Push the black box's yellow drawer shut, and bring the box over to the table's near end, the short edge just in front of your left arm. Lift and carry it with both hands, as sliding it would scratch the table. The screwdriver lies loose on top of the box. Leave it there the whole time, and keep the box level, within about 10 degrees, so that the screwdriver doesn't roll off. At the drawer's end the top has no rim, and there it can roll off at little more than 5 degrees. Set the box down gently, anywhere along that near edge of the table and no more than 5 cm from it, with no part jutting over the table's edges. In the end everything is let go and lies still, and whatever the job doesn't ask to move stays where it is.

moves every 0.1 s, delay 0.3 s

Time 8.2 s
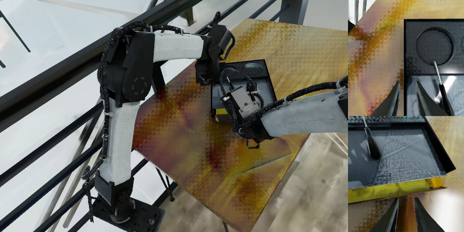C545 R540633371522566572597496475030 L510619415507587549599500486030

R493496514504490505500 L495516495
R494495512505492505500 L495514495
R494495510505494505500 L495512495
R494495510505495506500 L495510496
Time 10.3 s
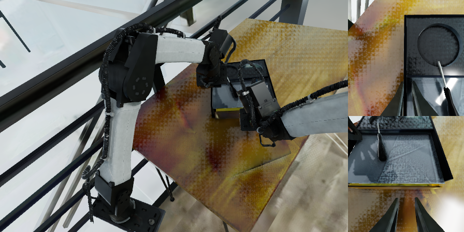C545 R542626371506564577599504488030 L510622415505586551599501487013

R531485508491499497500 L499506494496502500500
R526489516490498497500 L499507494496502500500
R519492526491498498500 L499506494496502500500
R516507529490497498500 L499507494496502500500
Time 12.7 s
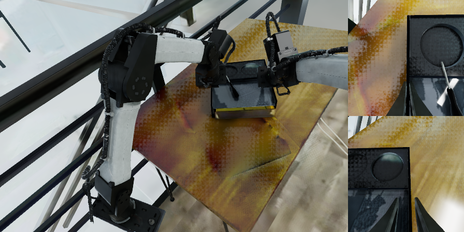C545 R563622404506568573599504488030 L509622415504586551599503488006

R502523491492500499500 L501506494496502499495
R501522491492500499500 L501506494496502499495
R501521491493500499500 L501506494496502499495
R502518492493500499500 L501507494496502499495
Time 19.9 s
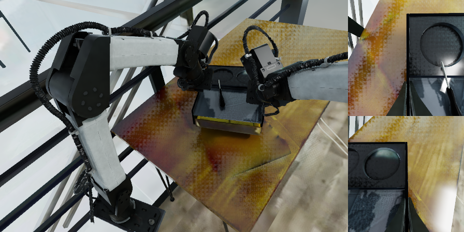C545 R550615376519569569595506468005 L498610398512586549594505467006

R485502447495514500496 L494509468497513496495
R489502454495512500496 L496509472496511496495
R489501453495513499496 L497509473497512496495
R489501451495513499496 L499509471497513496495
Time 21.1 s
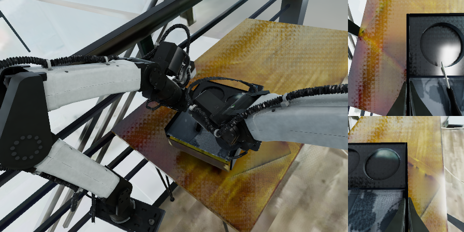C545 R529615345534569564583509445005 L485608379522586546583508444006

R490513458494513498496 L502522474495511496495
R493513463495511498496 L504523477495510496495
R497512470495510498496 L507523481495509495495
R500512474495509497496 L509523484495508494495
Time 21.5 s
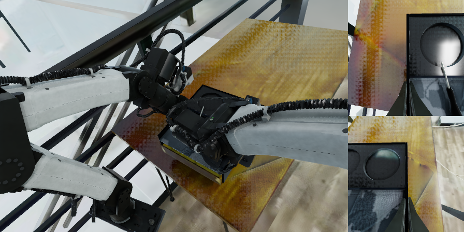C545 R524614334540568561579509439005 L482608372527586543578507438006

R503514478495508497496 L511525487495507494495
R505515482496507497496 L512526490495506494495
R506515484496506497496 L512526491495505494495
R506517485496506497496 L512527491495505494495
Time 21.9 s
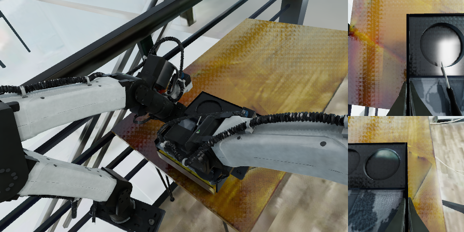C545 R520618329542569559576509436005 L481612369527587542575508435006

R506519484496506497496 L511529491495505495495
R506520484496506497496 L511530491495505495495
R506521485496506497496 L510530491495505496495
R506521485496505497496 L510531491494505496495
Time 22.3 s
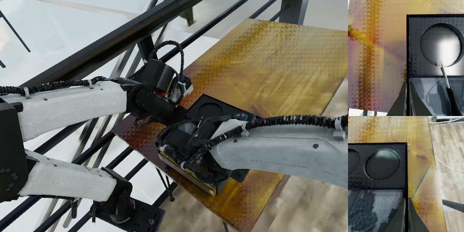C545 R521619329542569558576509435005 L481613369529586542575507434006

R506520485496505497496 L510530491494504496495
R506520485496505497496 L510530491494504496495
R506517485496505497496 L510526491494504496495
R506514485496505496496 L510523491494504495495
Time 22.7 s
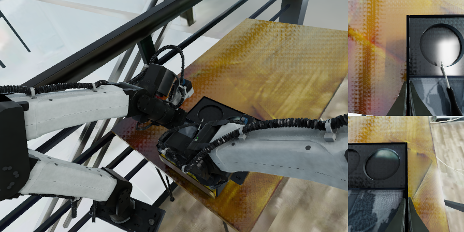C545 R521623329542570558575509435005 L481617369529586542575507434006

R506511485496505496496 L510521491495504495495
R506511485496505496496 L510521491495504495495
R506510485496505496496 L510521490495504495495
R506510485496505496496 L509520491494504495495
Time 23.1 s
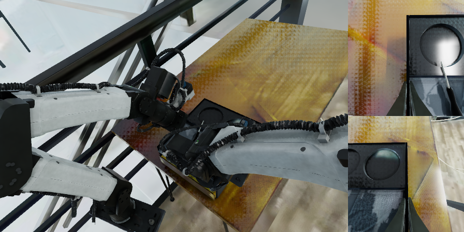C545 R521624328542570558575509435005 L481618369529586542575507434006

R505508486497505497496 L509517491494504496495
R504508487497504498496 L507515491494503497495
R504507488496503498496 L505514490494503498495
R503507488496502498496 L504514489494502498495
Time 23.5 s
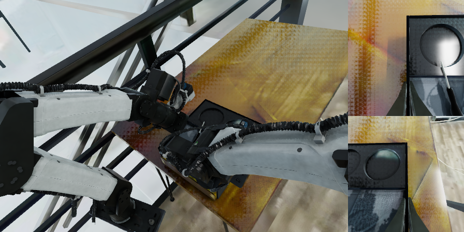C545 R521625328544569558575508434005 L482620369531585542574506433006

R503507489496502498496 L503513489494501498495
R503507489496502498496 L502513489494501499495
R503507489496502499496 L502512489494501499495
R502507489496502499496 L501512489494501499495
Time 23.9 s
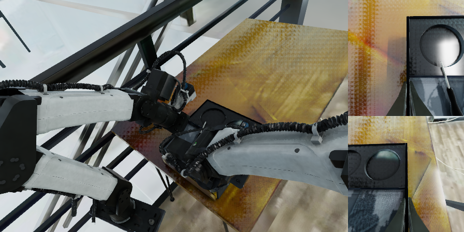C545 R521625328545568557573508433006 L483620369533585542573505432006

R502505493496502499514 L501508493494501499514
R501503497496502499509 L500504497494501500508
R501501497497500499515 L499501496497500501515
R509504498498500498507 L496503489497501503507
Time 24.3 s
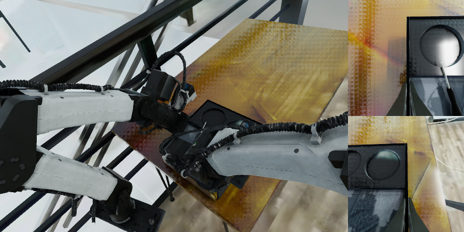C545 R521625328545568558573509432007 L483620369533584542573505432007

R511500498498500498505 L494501484495502505505
R513495497497500496500 L492498482494503505500
R515482495496501497500 L489486479492503506500
R516468493496501497500 L487475478491503507500
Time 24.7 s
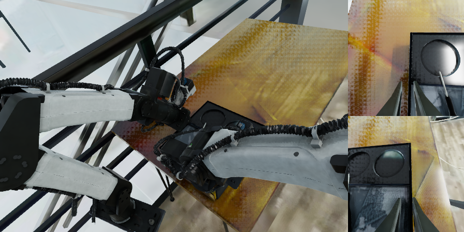C545 R518623328543568560574513433022 L485617374536580548575505435022

R520455488496501497517 L480467476490503508517
R524447483496501497517 L472469472488503509517
R530452476495501495528 L463480467486504511527
R535460472494502493520 L460488464484505512519
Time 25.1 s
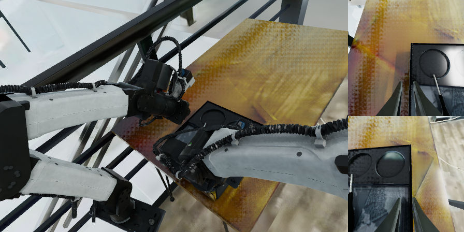C545 R517619328542568561574514434030 L486605376539575553576506435030

R536473472493502492528 L464497461483507511528
R536481473492502492519 L470501460483508509519
R535489477492502492528 L478507460483509508528
R533496480492502491519 L484510461484509507519
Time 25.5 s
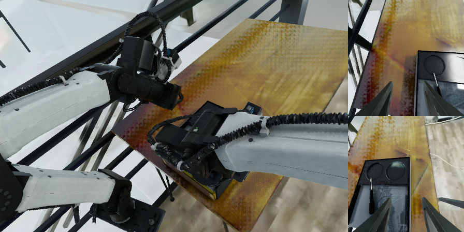C545 R519604323539567563574518435066 L477592377535575556579509439065

R529501484492502491510 L490512463485509506510
R527503487492502491500 L493513466485508505500
R526503488492502492500 L495512468486508505500
R526503489492502492500 L495512469487507504500
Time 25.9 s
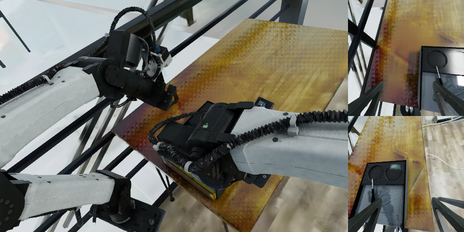C545 R522600320539567563574519435093 L472590375533577555578510439093

R525503489492502492500 L495512470487507504500
R525503489493502492500 L495512470487507504500
R522502490493502493500 L494512472487506504500
R516501493495502495500 L494513475488504504500
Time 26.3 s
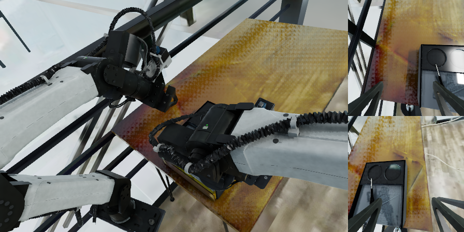C545 R522600319539567563574517435093 L472590374533578553577510437093

R511501496496502497500 L493514478489502504500
R507502498497501498500 L493514481490501504500
R503502499 L493512485492500504500
R500502499 L494510488493500503500
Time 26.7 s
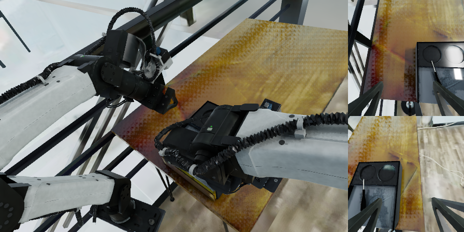C545 R527600317544567560575510434093 L473590371536580548574507433093

R499502499 L496507492495499503500
R498502499 L497504496497499502500
R498501500 L499502499
hold
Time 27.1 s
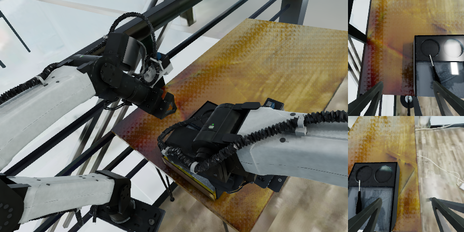C545 R528600317545567559574508434093 L471593367534584543573505432093

hold
L500500502
L499500502
L499500502
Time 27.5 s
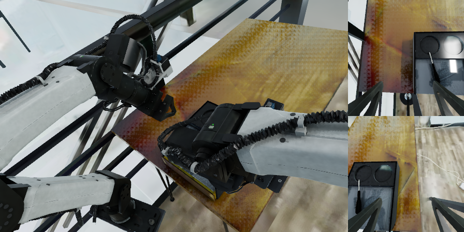C545 R528600316545568558574508433093 L471593367533585542573505432093

L499500502
L499500502
hold
hold
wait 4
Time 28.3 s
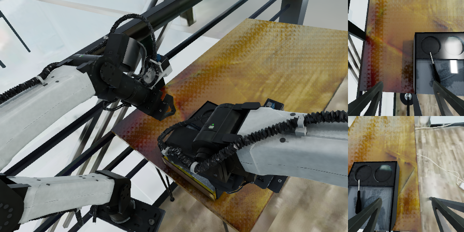C545 R528600316545568558574508433093 L471593367533585542574505433093

hold
hold
hold
hold
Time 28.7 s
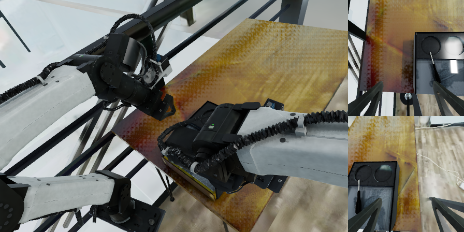C545 R528600316545568558574508433093 L470593367532585542574505433093

hold
hold
hold
hold
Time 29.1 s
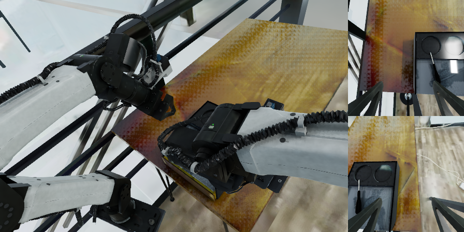C545 R528600316545568558574508433093 L470593367532585542574505433093

hold
hold
hold
hold
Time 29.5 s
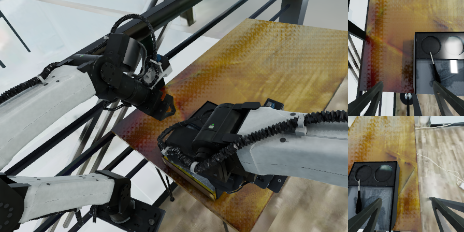C545 R528600316545568558574508433093 L470593367532585542574505433093

done
